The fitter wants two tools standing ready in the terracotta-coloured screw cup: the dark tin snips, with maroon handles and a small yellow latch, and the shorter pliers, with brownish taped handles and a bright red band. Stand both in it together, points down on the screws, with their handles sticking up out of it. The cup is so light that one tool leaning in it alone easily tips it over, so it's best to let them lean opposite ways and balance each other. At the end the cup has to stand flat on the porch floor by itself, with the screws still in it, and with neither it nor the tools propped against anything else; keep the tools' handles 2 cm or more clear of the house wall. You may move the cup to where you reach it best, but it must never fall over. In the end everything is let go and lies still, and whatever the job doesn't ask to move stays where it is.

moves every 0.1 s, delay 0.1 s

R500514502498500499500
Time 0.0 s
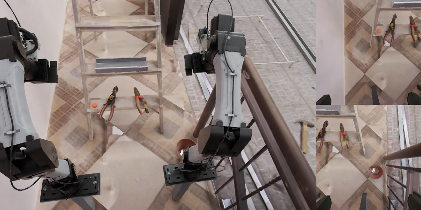C556 R545647393492587549599500516092 L413646374496587549599497513092

R500529505496500499500
R501553507493500498500
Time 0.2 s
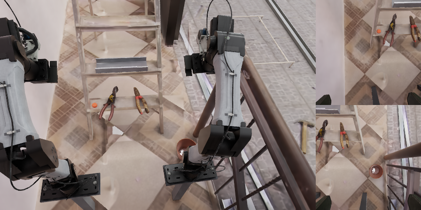C556 R545650393492588547599500516092 L413646374496587549599497513092

R501567508491500497500
R501577505490500496500
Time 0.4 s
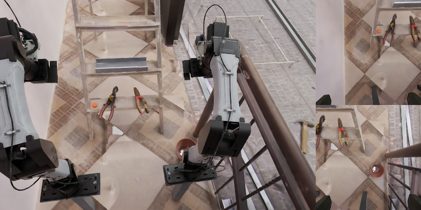C556 R545660395492590543599501516092 L413646374496587549599497513092

R502578505491501495500
R502581504492501495500
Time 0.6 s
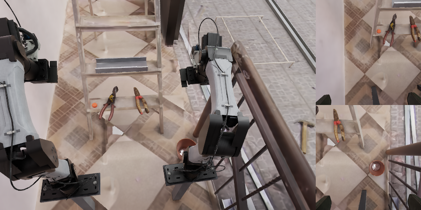C556 R545673397494592539599500516092 L413646374496587549599497513092

R502583503492501495500
R503583499491502495500
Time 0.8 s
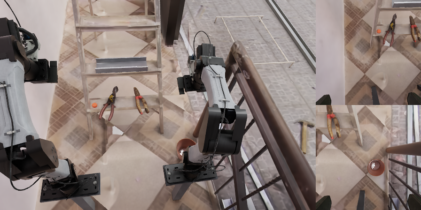C556 R546687398495593536599499517092 L413646374496587549599497513092

R503583497491502495500
R503583495493502495500
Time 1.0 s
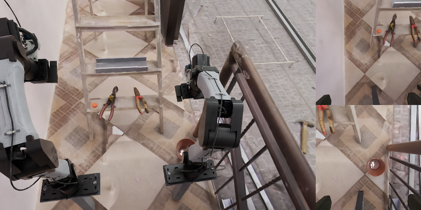C556 R546702399497595532599497517092 L413646374496587549599497513092

R502583492493502495500
R502583487493502494500
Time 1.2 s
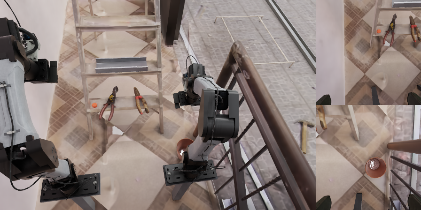C556 R546716399499595530598496517092 L413646374496587549599497513092

R503583485493503494500
R504582481494503494500
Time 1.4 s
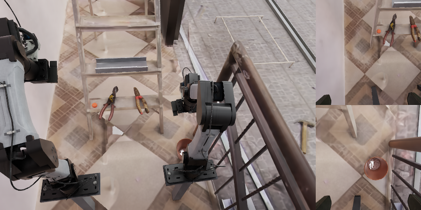C556 R546730398501596527598494517092 L413646374496587549599497513092

R504582478495503494500
R504581473496502494500
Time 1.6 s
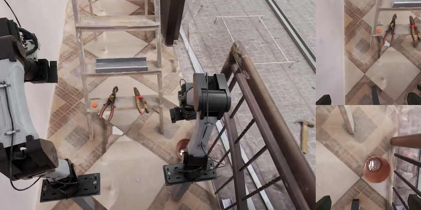C556 R547745397504596526598492517092 L413646374496587549599497513092

R504580470496502495500
R505579467497502495500
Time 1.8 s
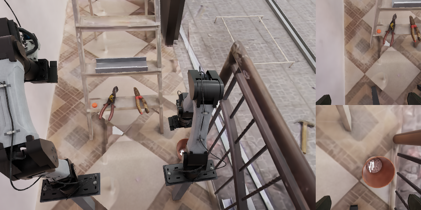C556 R547759394506596527598489517092 L413646374496587549599497513092

R504578466498502494500
R504564469499502495500
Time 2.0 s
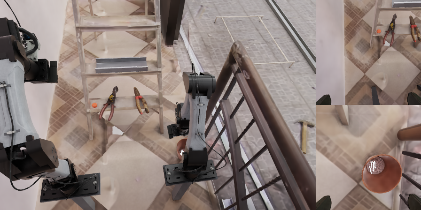C556 R547773389508596527598488516092 L413646374496587549599497513092

R504549475499502496500
R504525493502503497500
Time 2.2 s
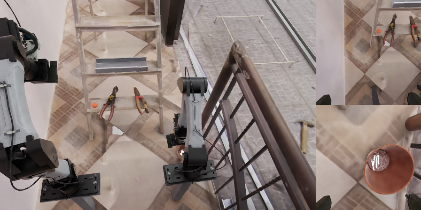C556 R547784383509596525598486517092 L413646374496587549599497513092

R502510502502502498500
R501501505502502498500
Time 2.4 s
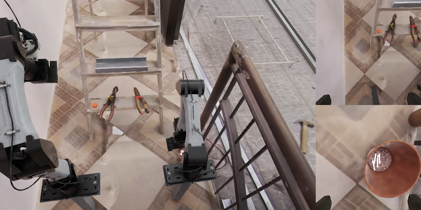C556 R548788381510596525598485516092 L413646374496587549599497513092

R501500505502502498500
R501500504
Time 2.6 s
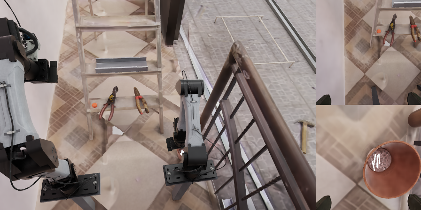C556 R548788382511596526597485516092 L413646374496587549599497513092

R501500504
R501500503
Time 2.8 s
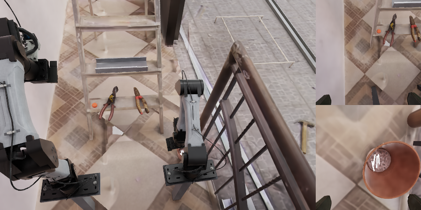C556 R548788382512596526597484516092 L413646374496587549599497513092

hold
hold
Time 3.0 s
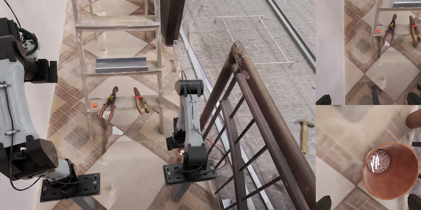C556 R548788383512596527597483515092 L413646374496587549599497513092

hold
hold
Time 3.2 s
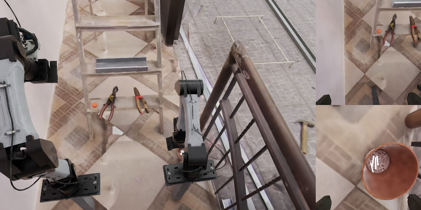C556 R548788383513595527598483514092 L413646374496587549599497513092

R500510500500499501460
R500520500500499501460
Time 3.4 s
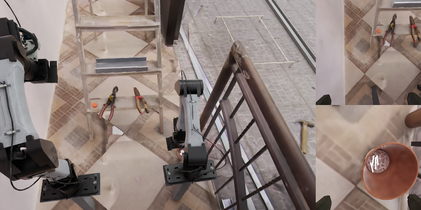C556 R548789383513595527598483514082 L413646374496587549599497513092

R500532499499499501479
R501537499
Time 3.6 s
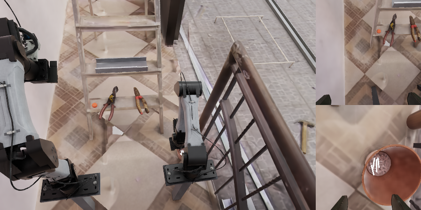C556 R548793383513595528598483514052 L413646374496587549599497513092

R501539502
R501539503
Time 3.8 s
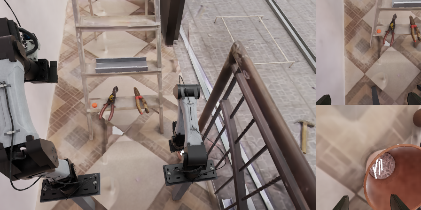C556 R548800383513595527598483514050 L413646374496587549599497513092

R501531504
R502524503
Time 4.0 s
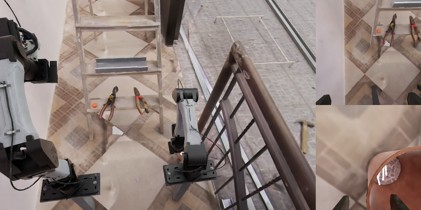C556 R548806384513595527597483514050 L413646374496587549599497513092

R502512502
R502505500
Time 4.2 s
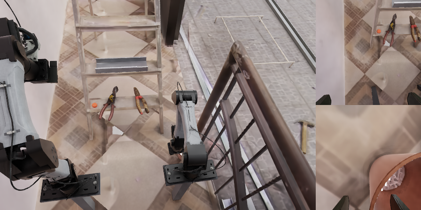C556 R548810384513595528597483514050 L413646374496587549599497513092

hold
hold
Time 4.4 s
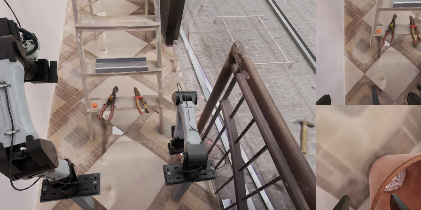C556 R548811384513595528597483514050 L413646374496587549599497513092

hold
hold
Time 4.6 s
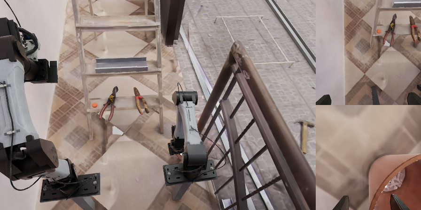C556 R549811384513595527597482514050 L413646374496587549599497513092

hold
hold
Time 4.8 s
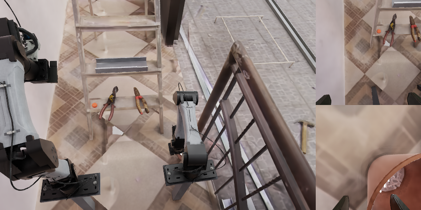C556 R549811384513595527597483515050 L413646374496587549599497513092

hold
hold
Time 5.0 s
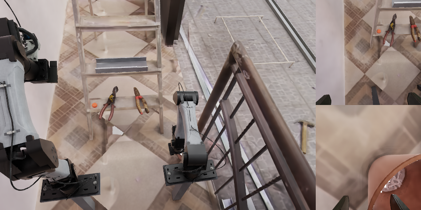C556 R549811384512595527597483515050 L413646374496587549599497513092

hold
hold
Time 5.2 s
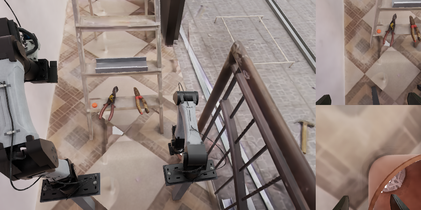C556 R549811384512595527597483515050 L413646374496587549599497513092

R500500500500500500460
R500500500500500499460
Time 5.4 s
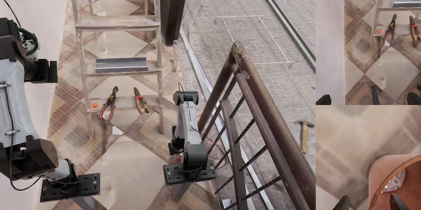C556 R549811384512595527597483515040 L413646374496587549599497513092

R500500500500500499471
R500500500500500500489
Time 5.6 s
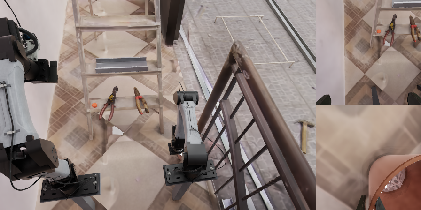C556 R549811384512595527597483515008 L413646374496587549599497513092

hold
hold
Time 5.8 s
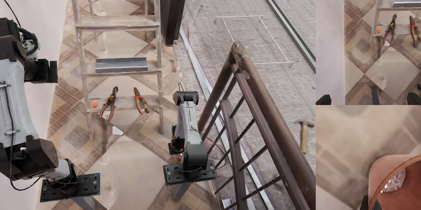C556 R549811384512595527597483515005 L413646374496587549599497513092

hold
R499491511503500500496
R499483521506500500496
R495473519506500500496
R492464517505500500496
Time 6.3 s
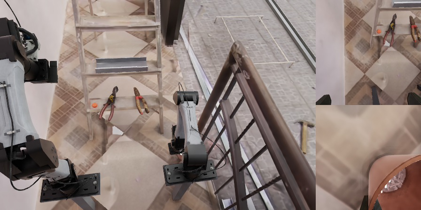C556 R548810385511595528597484515005 L413646374496587549599497513092

R473460509505499500496
R455461502504498501496
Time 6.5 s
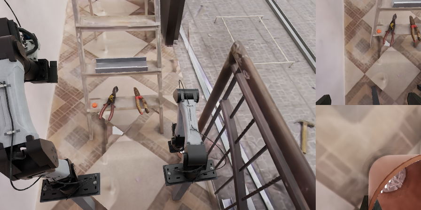C556 R547805386511595529597484516005 L413646374496587549599497513092

R442470492502498500496
R442477489502502500496
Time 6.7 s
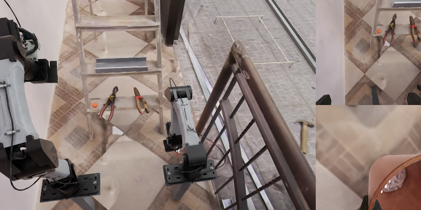C556 R538800384508595529596485523005 L413646374496587549599497513092

R444483489503504499496
R445485490504506499496
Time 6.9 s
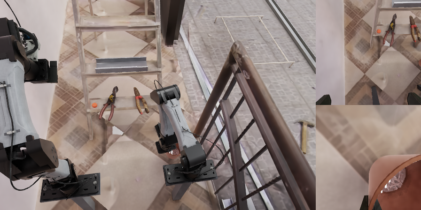C556 R527799380507596526595486528005 L413646374496587549599497513092

R444488494506506499496
R440490500508506500496
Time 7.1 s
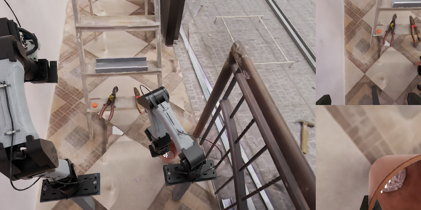C556 R519798374508597522594485530005 L413646374496587549599497513092

R437491502509505501496
R436493501509505502496
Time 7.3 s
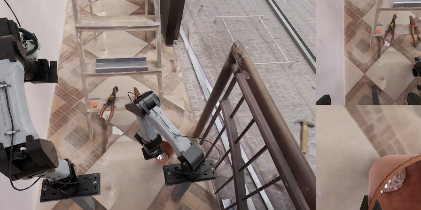C556 R510799371510597522593483532005 L413646374496587549599497513092

R434494502509504503496
R432495502508504503496
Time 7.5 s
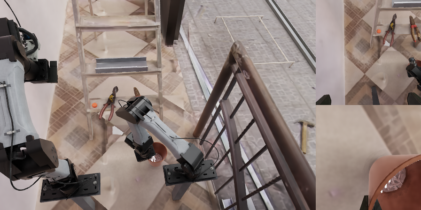C556 R500800369510597522593482533005 L413646374496587549599497513092

R434501500508503503496
R434506499508502503496
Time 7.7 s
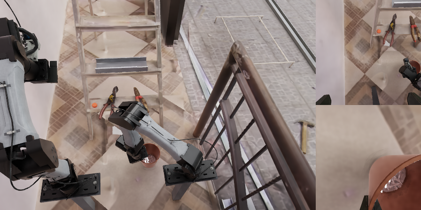C556 R490800367510597523592482534005 L413646374496587549599497513092

R455513499507502502496
R478517498505503500496
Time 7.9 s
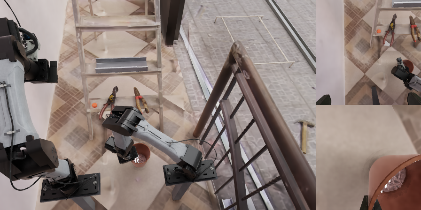C556 R477802367506597525593485535005 L413646374496587549599497513092

R499513501504503497496
R505506503504503497496
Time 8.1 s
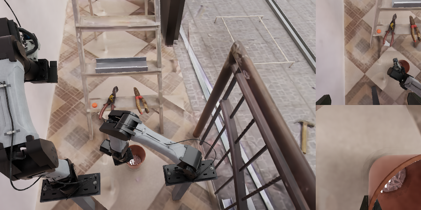C556 R473805366505597526593486534005 L413646374496587549599497513092

R503499505505502498496
R500497506505502499496
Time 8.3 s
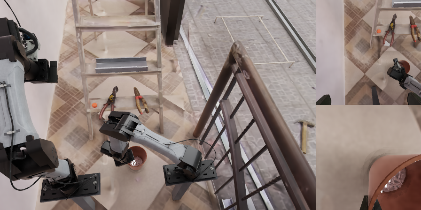C556 R475806366508597525593484534005 L413646374496587549599497513092

R499497507505502499496
R499497506505501499496
